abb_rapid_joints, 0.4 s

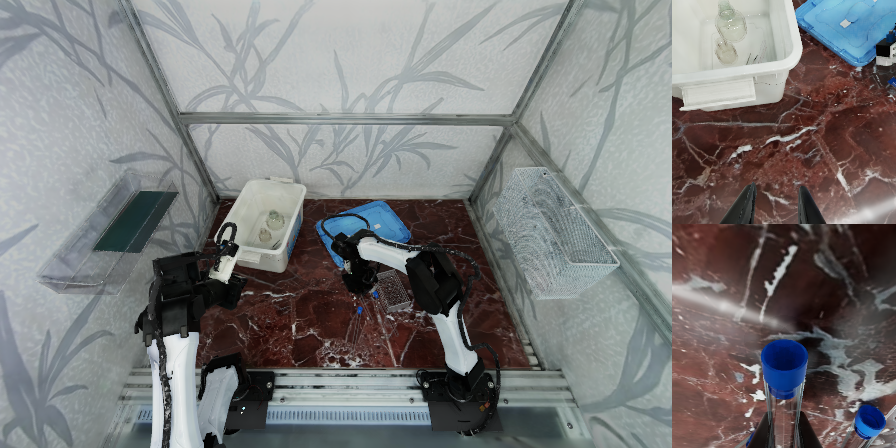R joints 42 126 95 -69 -4 20, 268 -47 24, -19 -6 -98, 36 -93 -1, 14. L joints 14 41 58 -67 23 25, 196 283 252, 67 -24 -71, -34 -94 -1, 26. Camera -144 33 884, 64 0 -77, 0 -100 0
T_ROB_R: MoveAbsJ [42.2,125.6,94.9,-69.1,-4.1,19.7], vmax, fine, tool0;
T_ROB_R: g_MoveTo 14.3;
T_ROB_L: MoveAbsJ [14.3,41.1,58.4,-66.8,23.4,25.3], vmax, fine, tool0;
T_ROB_L: g_MoveTo 26.2;

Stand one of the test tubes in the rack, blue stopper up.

T_ROB_R: MoveAbsJ [42.6,107.0,85.2,-62.6,4.6,23.8], vmax, fine, tool0;
T_ROB_R: g_MoveTo 11.0;
T_ROB_L: g_MoveTo 26.4;
